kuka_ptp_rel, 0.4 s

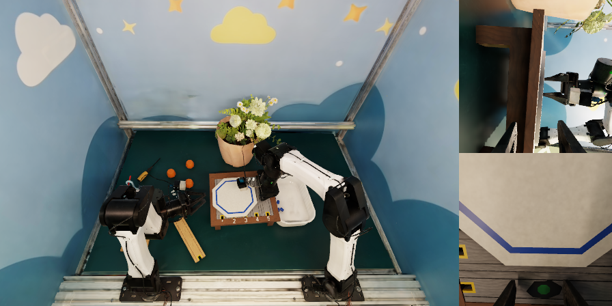R joints 31 113 95 -69 -8 -64, 318 -87 105, -4 13 -99, 100 9 -3, 48. L joints 0 111 18 81 65 -82, 303 153 88, 41 -90 -10, 8 -7 99, 38. Camera -125 58 890, 64 -1 -77, 0 -100 2

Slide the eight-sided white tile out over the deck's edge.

R: PTP_REL {A1 0.08, A2 0.23, A3 -1.00, A4 1.47, A5 0.24, A6 0.55}
R: GRIP(48.5)
L: PTP_REL {A1 0.14, A2 0.51, A3 0.27, A4 0.06, A5 0.35, A6 0.30}
L: GRIP(37.5)
